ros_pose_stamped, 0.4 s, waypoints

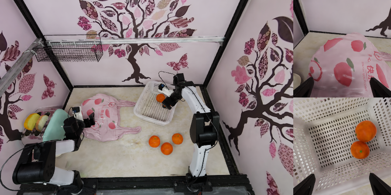R 450 -210 164, 29 31 -90, 77 -64 3, 91. L 387 324 128, 95 0 -32, 2 -100 6, 94. Camera -120 -63 913, 63 -1 -77, -2 -100 -1
right_pose: {position: {x: 0.4500, y: -0.2100, z: 0.1644}, orientation: {x: -0.881, y: -0.419, z: -0.205, w: 0.081}}
right_gripper: {position: 0.0908}
left_pose: {position: {x: 0.3869, y: 0.3235, z: 0.1277}, orientation: {x: 0.811, y: 0.028, z: 0.583, w: 0.020}}
left_gripper: {position: 0.0940}

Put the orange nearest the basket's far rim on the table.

right_pose: {position: {x: 0.5404, y: -0.1943, z: 0.1431}, orientation: {x: -0.943, y: -0.271, z: -0.195, w: -0.008}}
right_gripper: {position: 0.0921}
left_pose: {position: {x: 0.3870, y: 0.3235, z: 0.1279}, orientation: {x: 0.811, y: 0.028, z: 0.584, w: 0.020}}
